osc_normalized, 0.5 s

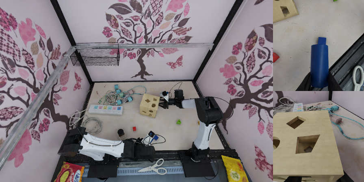R 406 -107 96, 27 90 -35, 95 -31 -6, 56. L 67 15 117, 48 -46 -75, -68 -73 0, 28. Camera -139 85 884, 65 -1 -76, -2 -100 -1

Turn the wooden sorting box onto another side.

[-0.005, 0.014, -0.001, 0.000, 0.000, 0.005, -0.21, 0.000, 0.000, 0.000, 0.000, 0.000, 0.000, 1.00]
